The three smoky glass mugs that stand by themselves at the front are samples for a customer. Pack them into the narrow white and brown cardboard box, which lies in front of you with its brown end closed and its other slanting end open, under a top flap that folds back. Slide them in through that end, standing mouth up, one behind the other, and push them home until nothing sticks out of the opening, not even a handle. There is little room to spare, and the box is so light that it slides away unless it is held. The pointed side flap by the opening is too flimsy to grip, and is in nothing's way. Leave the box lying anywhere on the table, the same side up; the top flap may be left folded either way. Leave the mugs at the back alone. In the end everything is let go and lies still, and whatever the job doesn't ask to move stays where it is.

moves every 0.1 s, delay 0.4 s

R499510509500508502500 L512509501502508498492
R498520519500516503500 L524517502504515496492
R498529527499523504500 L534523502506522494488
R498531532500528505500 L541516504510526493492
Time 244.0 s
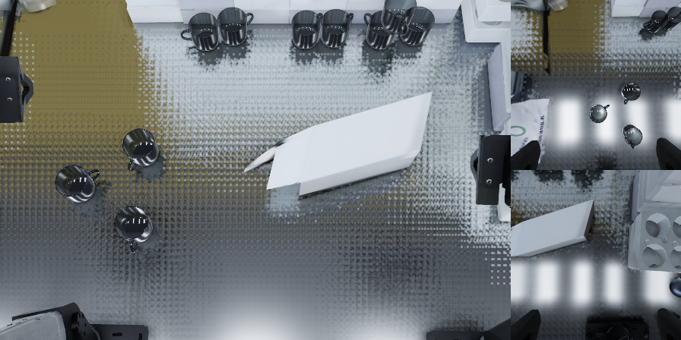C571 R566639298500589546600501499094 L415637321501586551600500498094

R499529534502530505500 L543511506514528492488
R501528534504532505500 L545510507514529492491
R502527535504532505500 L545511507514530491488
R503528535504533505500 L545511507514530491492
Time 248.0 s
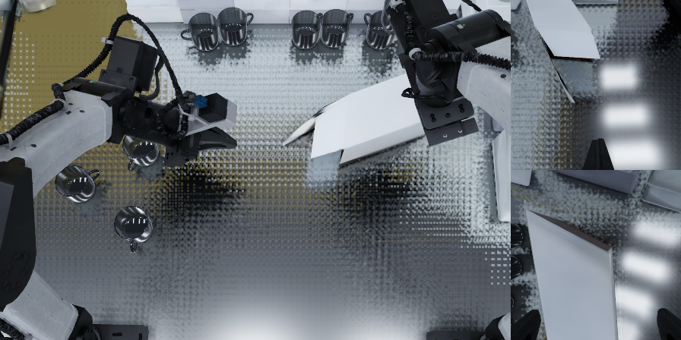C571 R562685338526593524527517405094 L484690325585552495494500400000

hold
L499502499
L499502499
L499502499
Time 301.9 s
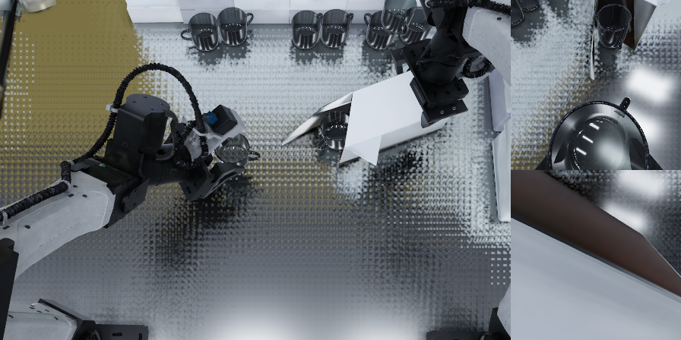C571 R559702347492600496534499406087 L486699325571562532545494411051

L525501510505508497500
L523502509505508497500
L519502507504507497500
L517501507504506497500
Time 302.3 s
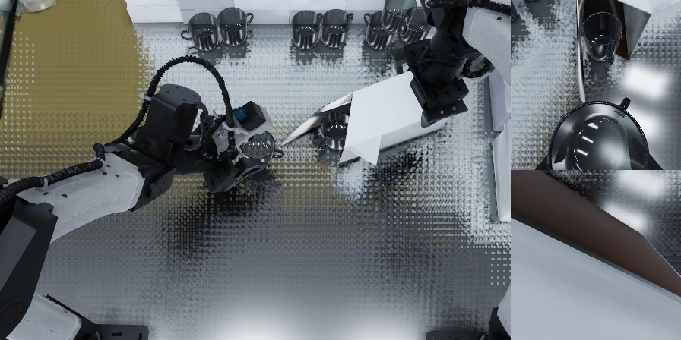C571 R559702347492600496534499406087 L494701327574562527538495408051

L516500507504505497500
L515500507504505497500
L515501507504505497500
L514502507504505498500
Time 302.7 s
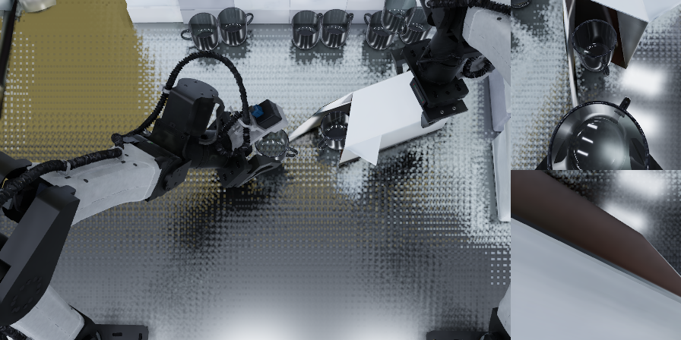C571 R559702347492600496534499406087 L499702328575562523533495406051

L512501506504504498500
L509500505504504498500
L507500504504503498500
L506500504504503498500
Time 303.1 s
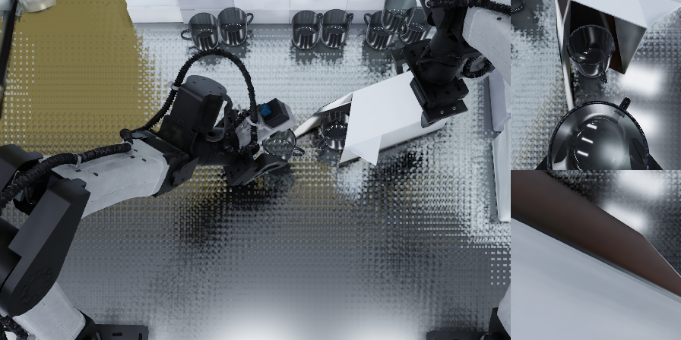C571 R559702347492600496534499406087 L502703328576561522531495405051

L506500504503503498500
L506500504503503498500
L505500504503502498500
L504499503503501498500
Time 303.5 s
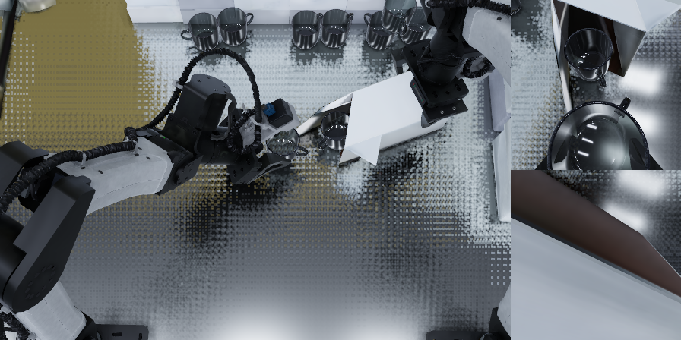C571 R559702347492600496534499406087 L503703328576561521530496405051

L503498502
hold
hold
L499502499
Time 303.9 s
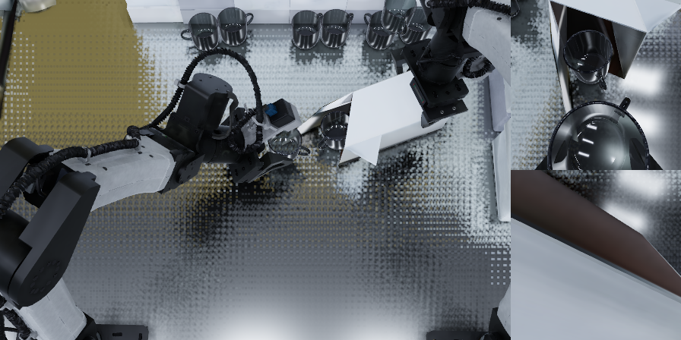C571 R559702347492600496534499406087 L504703329578560521528498404051

L499502499
L499502499
L499502499
L499502499
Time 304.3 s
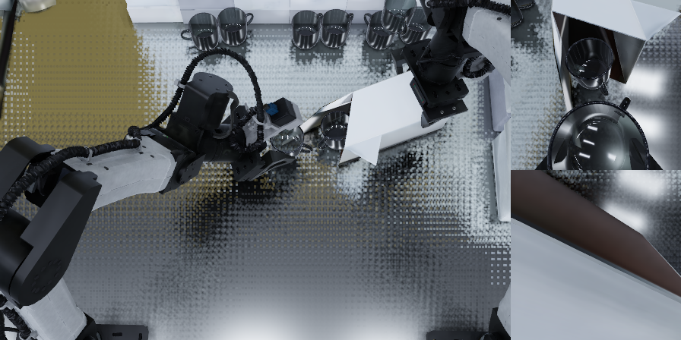C571 R559702347492600496534499406087 L504702330578558522527499404051

L499502499
L499502499
L499502499
L513504504499502500500
L526507510499504500500
L525504511499504500500
L527500511500504500500
L527499510499503500500
L531501511499504501500
L530503509498503501500
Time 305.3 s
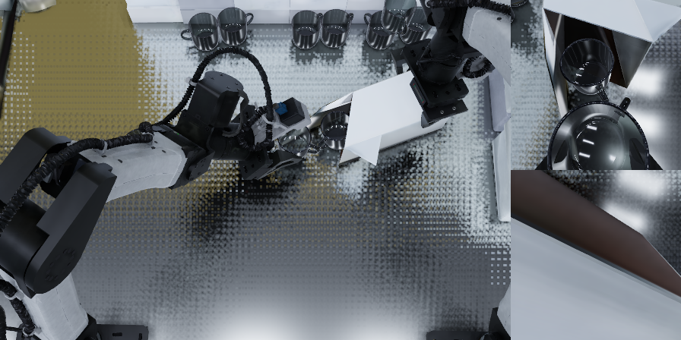C571 R559702347492600496534499406087 L511705332579559519524499403051

L518503506497501502500
L513504508498499502500
L511504510499499502500
L511504510498499503500
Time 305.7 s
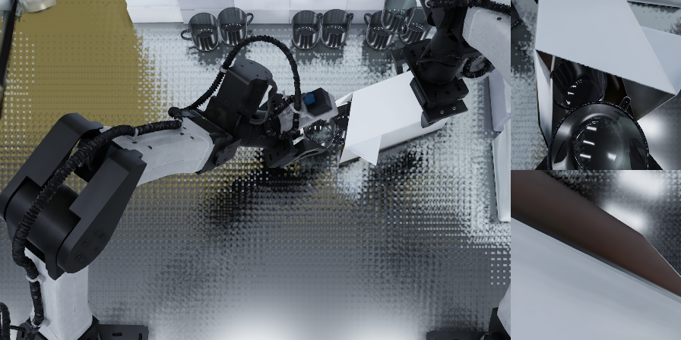C571 R559702347492600496533499406087 L521705335581557514518499402051

L510503509498498503500
L506502506499498502500
L503505505499498502500
L501509504498497503500
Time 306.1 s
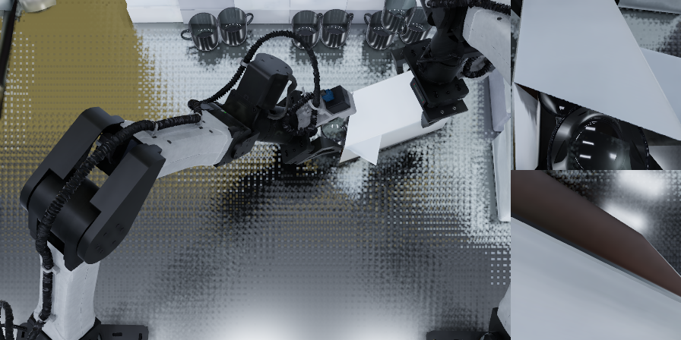C571 R559702347492600496533499406087 L526706336581557512515499401051

L502510505499497503500
L503509505499497502500
L504508506500497502500
L502504507500496501500
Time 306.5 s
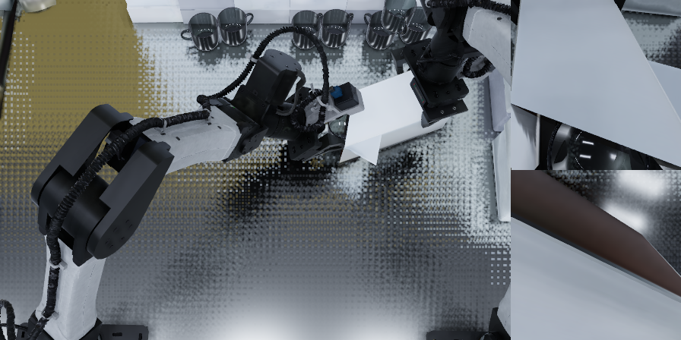C571 R559702347492600496533499406087 L528706337581557511514499401051

L501501509501496501500
L501498509501496501500
L501498509501496501500
L501498509501496501500
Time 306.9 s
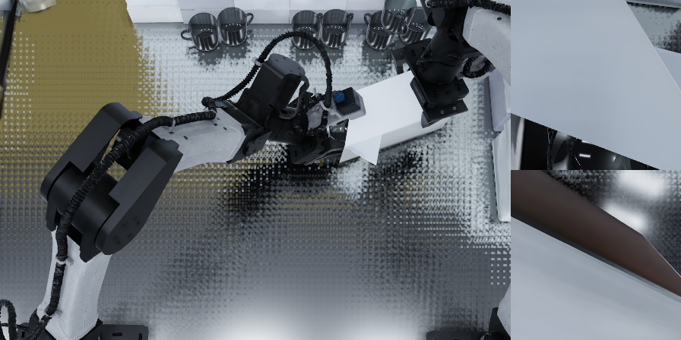C571 R559702347492600496533499406087 L529710336581558509514497401051

L500499508501496501500
L500500507500496501500
L499501504
L500501503
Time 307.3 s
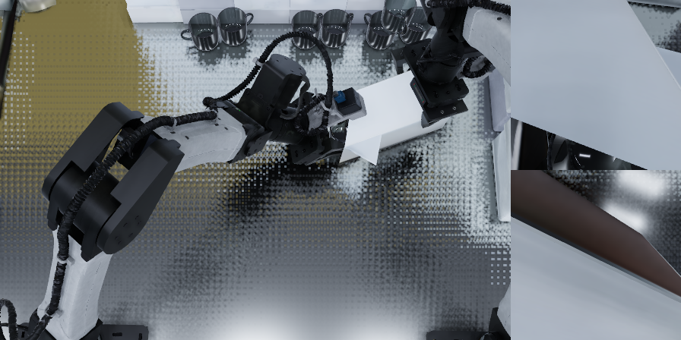C571 R559702347492600496533499406087 L529709337581558510514498401051

hold
hold
hold
hold
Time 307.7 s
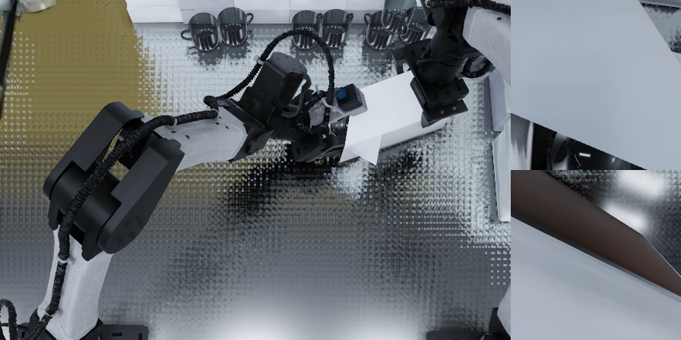C571 R559702347492600496533499406087 L529709338580559513517498402051

L500499500500501500515
L500499500501501500515
L500500499500501500510
L498502498
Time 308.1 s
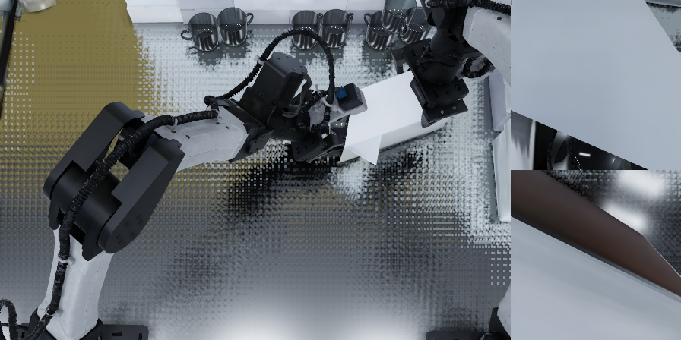C571 R559702347492600496533499406087 L529709338580559513518498402051

L498502498
L498502498
L485497494500501500505
L472492490500501500505
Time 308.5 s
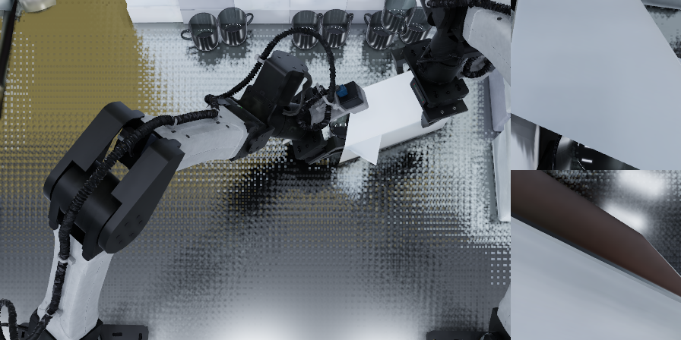C571 R559702347492600496533499406087 L530709339580559513518498402065

L472491488
L465469488501501499505
L461447490503501497505
L453449487502500497505
L451461487501499497500
L451480484499499499500
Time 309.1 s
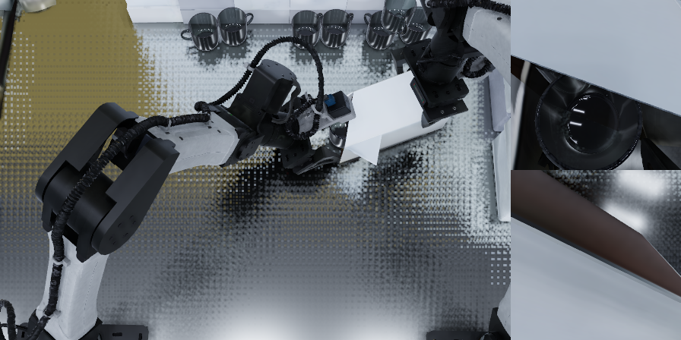C571 R559702347492600496534499406087 L523711336578562513519496402071

L451495481497498500500
L451497481497497500500
L452493483499497499500
L468490487
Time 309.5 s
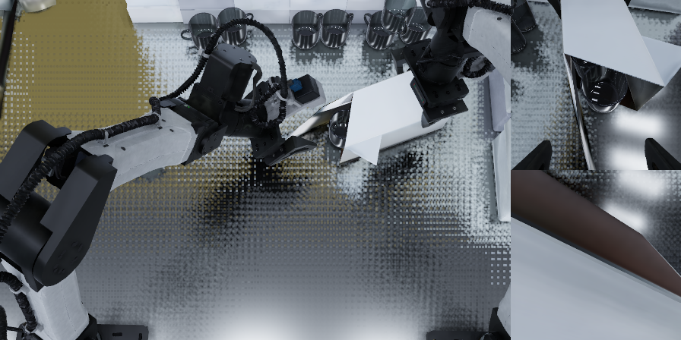C571 R559702347492600496534499406087 L509698336579558519523500403075

L468491487501499498500
L465493485500498498500
L455495484499497498500
L467492487
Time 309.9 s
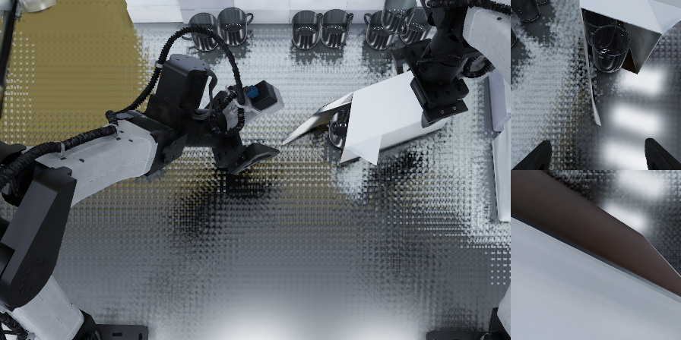C571 R559702347492600496534499406087 L494698334577560523530498405075

L469493486500499498500
L467495482500499498500
L458497480499497499500
L469496483
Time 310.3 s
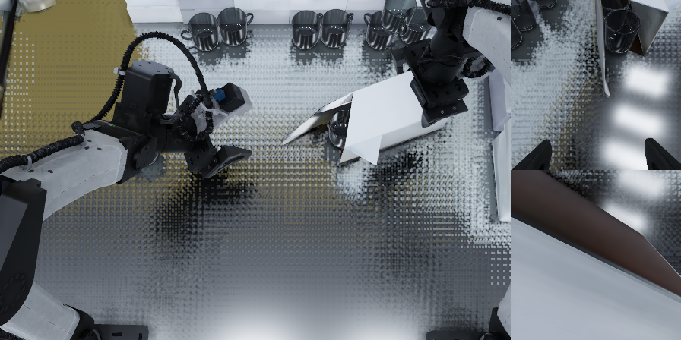C571 R559702347492600496534499406087 L482698334575560529537499407075

L471496483499499498500
L468497481499499498500
L458499479498497498500
L471497481
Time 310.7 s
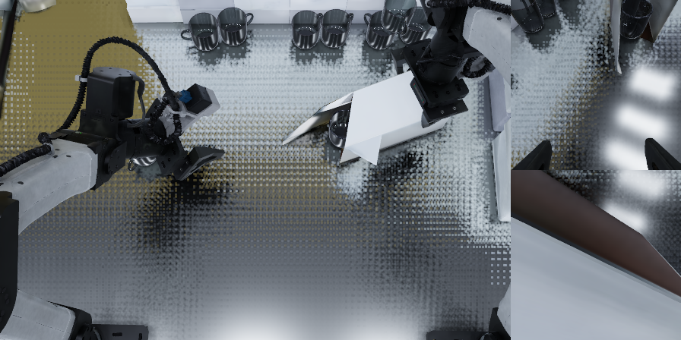C571 R559702347492600496534499406087 L471697334573559534543500410075

L474498479498500497500
L472499478498500497500
L465499477498498497500
L474498479498500497500
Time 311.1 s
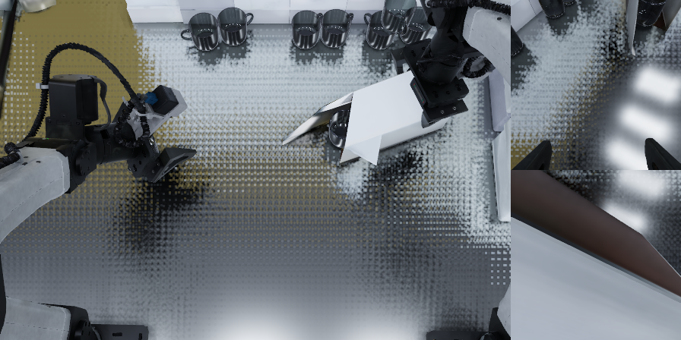C571 R559702347492600496534499406087 L459697334570559540549500413075

L483498478498502497505
L487497478498502496505
L486496481499501496500
L489495483499501496500
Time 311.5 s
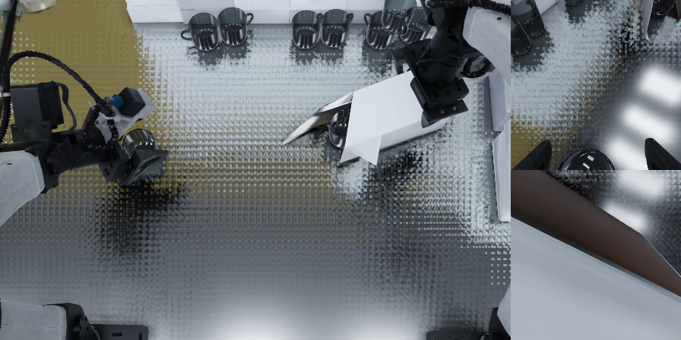C571 R559702347492600496534499406087 L447698333567560543554501416075

L493494484500501496500
L496494485499502496500
L496493487499501496500
L497493487499501496500
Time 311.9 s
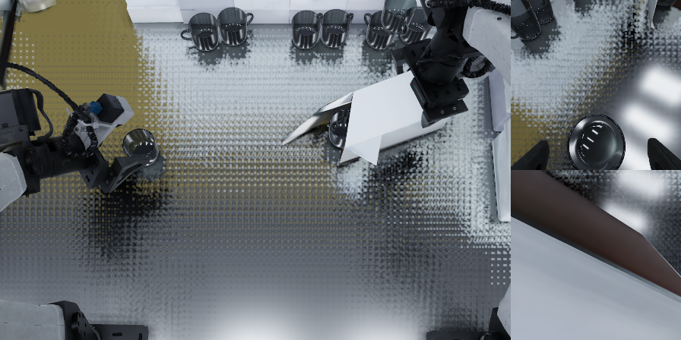C571 R559702347492600496534499406087 L441698331567560544555501417080

L496492489500501496500
L496492490500501496500
L499491491500502496500
L502491492500502495500
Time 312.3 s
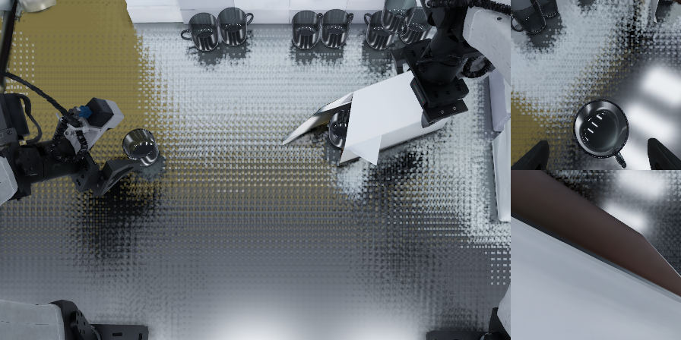C571 R559702347492600496534499406087 L438699329566560545556500417080

L504491492500502495500
L505492492500502495500
L505492492499502495500
L505492492499501495500
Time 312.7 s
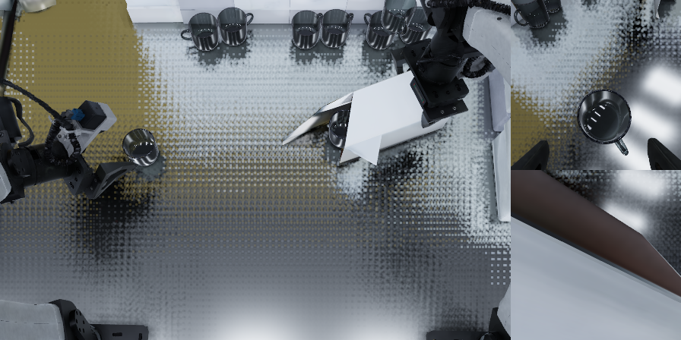C571 R559702347492600496534499406087 L436699329565561545556501417080

L504493493500501496500
L503493496
L502495497
L501498498
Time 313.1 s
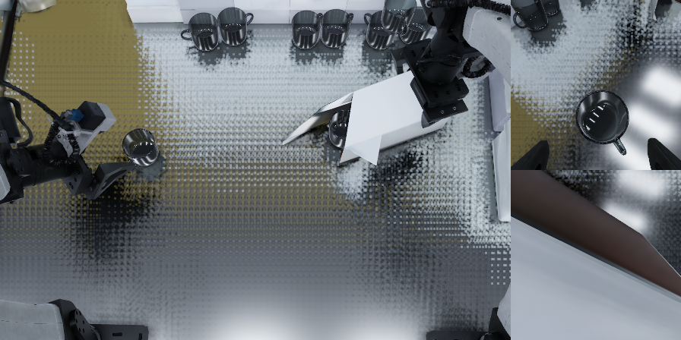C571 R559702347492600496534499406087 L436698328567559544556499417080

hold
hold
hold
hold
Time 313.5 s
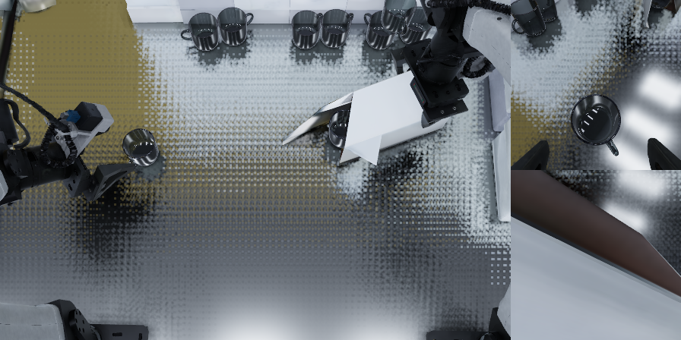C571 R559702347492600496534499406087 L437696327569557544555498417080

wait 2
L502509509502499501508
L504516518504498502508
L504516516504498502500
L506523514
L507526511499498501500
L506526510498498501500
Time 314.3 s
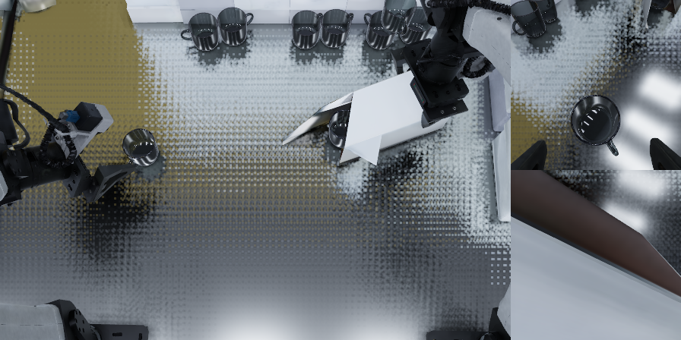C571 R559702347492600496534499406087 L437697328568556546556501417087

L505525508497497501495
L504522507497497502495
L504522505497497502500
L503521504497498502500
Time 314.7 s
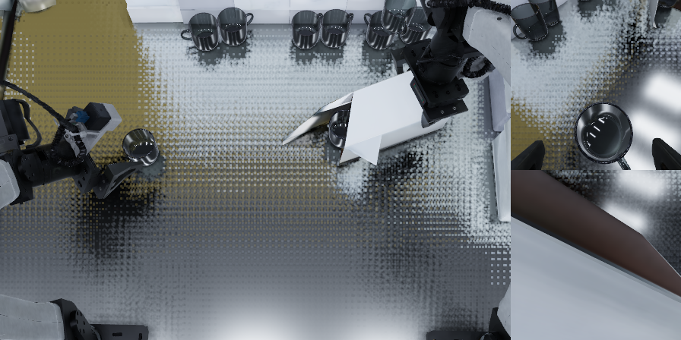C571 R559702347492600496534499406087 L440701331570555546555502416087

L503521502496498502495
L503520501496498502495
L503520500495498502495
L503520499495498502500
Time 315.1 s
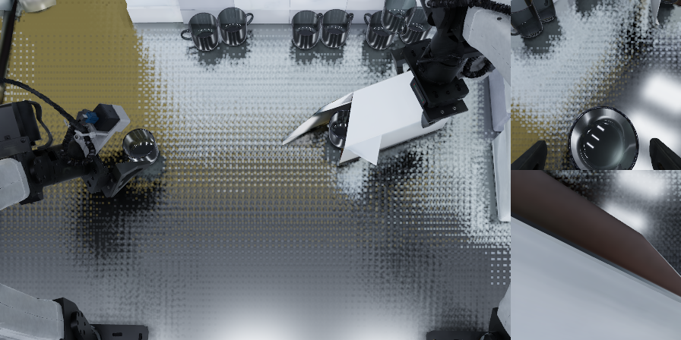C571 R559702347492600496534499406087 L441705332570554546555501416083

L501518500495498502500
L501516500496498503500
L500515500496498503500
L500514500496498503500
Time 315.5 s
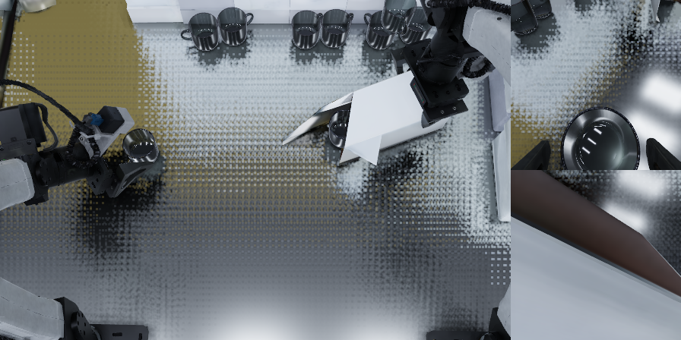C571 R559702347492600496534499406087 L442707332570555545554500416077

L500514500496498502500
L500514500496498502500
L500512500497498502500
L499507500498498502500
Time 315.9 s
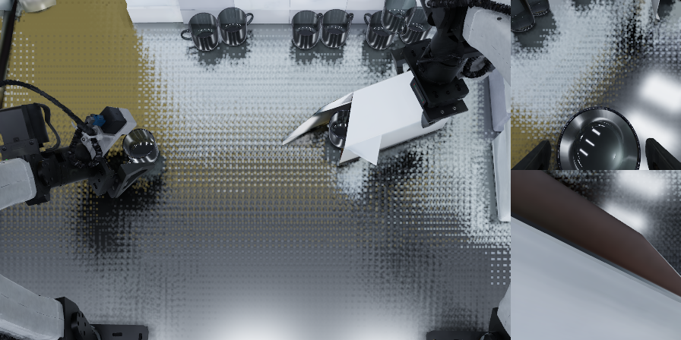C571 R559702347492600496534499406087 L443707332570555545554500416077

L499503501
hold
hold
hold
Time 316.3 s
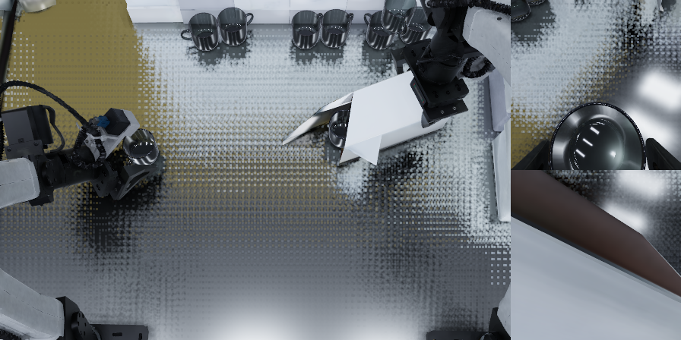C571 R559702347492600496534499406087 L443711331569558544555498417077

hold
L501500499500500499495
L500500499500500499495
L500500499500500499490
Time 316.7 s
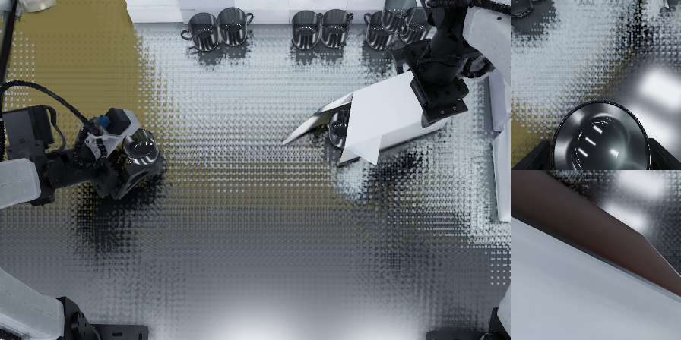C571 R559702347492600496534499406087 L442711332568558545556498417077

L500499500500501500490
L500499500500501500490
L500499500500501500490
L500499500500500499490
L500499500500500499490
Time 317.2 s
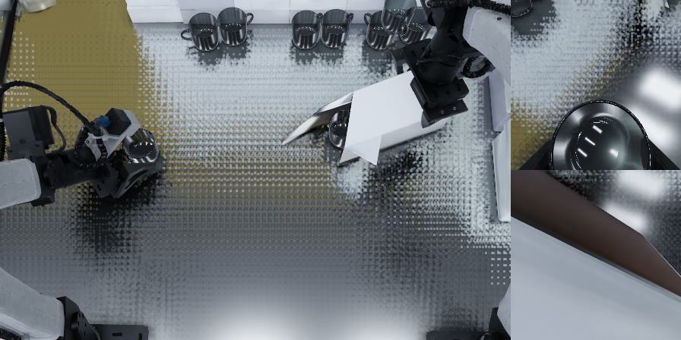C571 R559702347492600496534499406087 L442711332568558545556498417064

L501499500500500499490
L501499500500501500490
L501499500500501500495
L500499500500500499495
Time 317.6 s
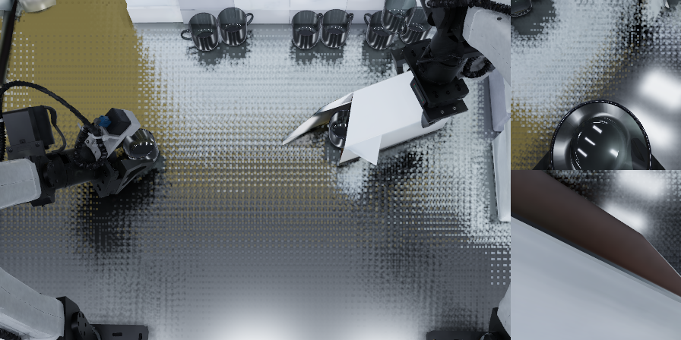C571 R559702347492600496534499406087 L442711332568558545556498417051

L516485500500501500495
L533472499500502500505
L544471499501504500500
L543475502502503500500
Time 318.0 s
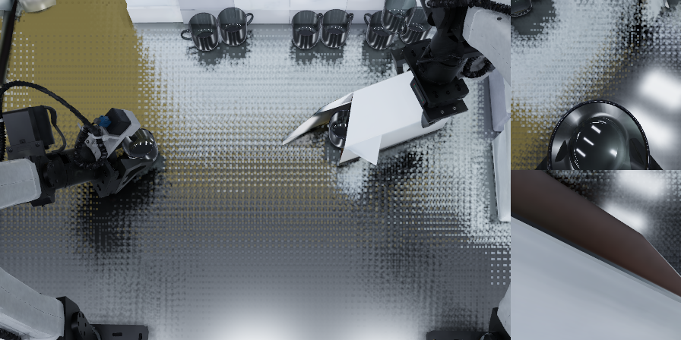C571 R559702347492600496534499406087 L442711332568558545556498417051

L536487503500501501500
L536492506501501501500
L537490510504501501500
L537489514506501501500
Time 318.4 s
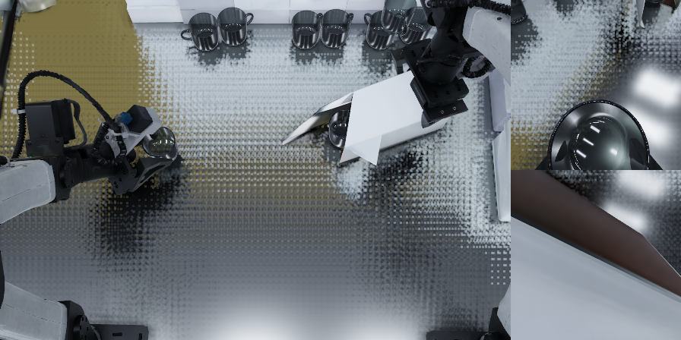C571 R559702347492600496534499406087 L456705329573558538548496412051

L538489516506501501500
L540489519506501501500
L540487520507501500500
L541487520507502499500
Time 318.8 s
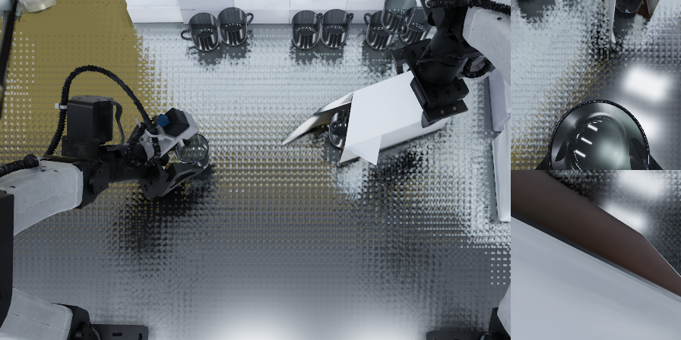C571 R559702347492600496534499406087 L469706326575560529541493409051

L541487519507502499500
L540487519507501499500
L529487518507499499500
L524487518507498499500
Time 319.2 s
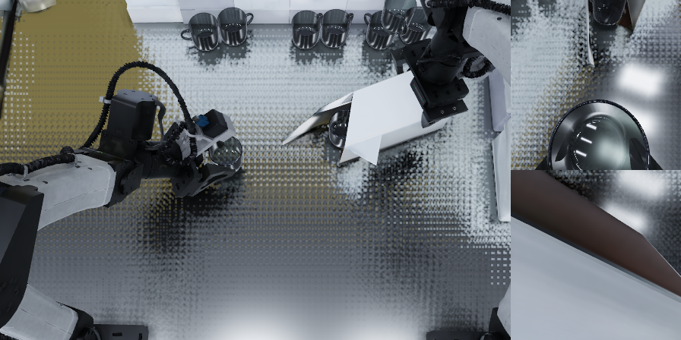C571 R559702347492600496534499406087 L483706325576561523534493406051

L522488518507498499500
L522487519507499498500
L522487517507499498500
L518487517507499498500
